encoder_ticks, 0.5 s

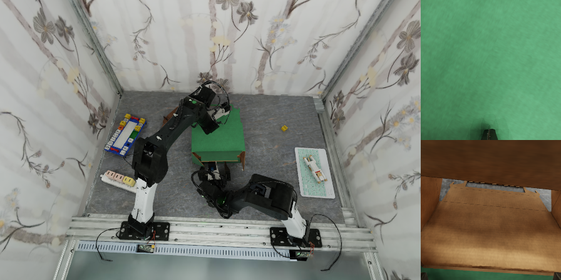R joints 70 120 48 47 65 18, 283 31 56, 98 5 -21, 7 -99 11, 94. L joints -29 121 114 -59 13 27, 427 42 140, 23 -36 -91, -85 -53 -1, 0. Camera -122 33 974, 50 2 -86, 4 -100 0
2845,3418,2589,2578,2784,2258,94,1723,3425,3343,1382,2194,2356,0

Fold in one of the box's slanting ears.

2868,3365,2511,2631,2784,2291,94,1722,3448,3331,1349,2191,2359,0
